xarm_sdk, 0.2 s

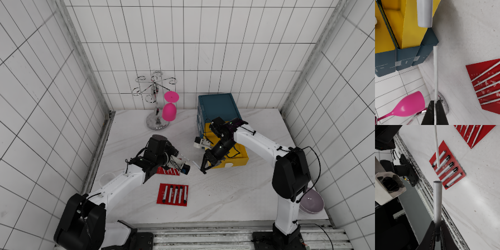R 250 -6 170, -39 59 -71, 49 -52 -70, 9. L 334 114 164, 61 -47 -64, -50 40 -77, 2. Camera -125 73 906, 64 -1 -77, -1 -100 1
right.set_servo_cartesian([249.8, -5.8, 169.8, -135.1, -4.9, 38.2])
right.set_gripper_position(82)
left.set_servo_cartesian([333.7, 114.2, 163.7, -129.6, 0.7, -127.9])
left.set_gripper_position(19)

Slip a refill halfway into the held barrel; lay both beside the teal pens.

right.set_servo_cartesian([249.8, -5.8, 169.8, -135.1, -5.0, 38.3])
right.set_gripper_position(0)
left.set_servo_cartesian([333.8, 111.4, 167.1, -129.1, 0.1, -128.2])
left.set_gripper_position(0)
